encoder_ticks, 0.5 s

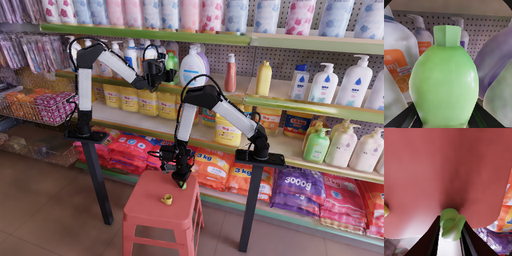R joints 95 143 65 -13 0 15, -27 -79 -44, 0 0 -100, 98 -19 0, 34. L joints -55 102 56 46 -42 0, 370 84 390, 97 -23 0, -23 -97 1, 62. Camera -844 -299 774, 84 18 -51, 21 -98 0
3126,3671,2791,1904,2051,2222,34,1417,3208,2688,2567,1568,2045,62

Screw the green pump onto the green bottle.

3125,3540,2768,1794,2052,2222,26,1418,3168,2734,2483,1568,2043,21
